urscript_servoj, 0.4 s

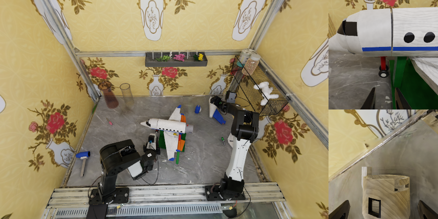R joints -14 135 98 -4 -16 26, 606 -412 61, 77 9 -63, -32 -81 -49, 92. L joints -58 114 20 80 -46 -10, 291 69 84, 97 -18 -15, -18 -98 0, 27. Camera -109 17 849, 64 -1 -77, -2 -100 0
servoj([-0.2453, 2.3627, 1.7103, -0.0775, -0.2776, 0.4516]) # right
rq_move(4) # right
servoj([-1.0111, 1.9822, 0.3492, 1.3903, -0.8102, -0.1731]) # left
rq_move(183) # left

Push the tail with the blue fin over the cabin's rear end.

servoj([-0.2364, 2.4289, 1.7947, -0.1515, -0.2837, 0.4377]) # right
rq_move(3) # right
rq_move(179) # left
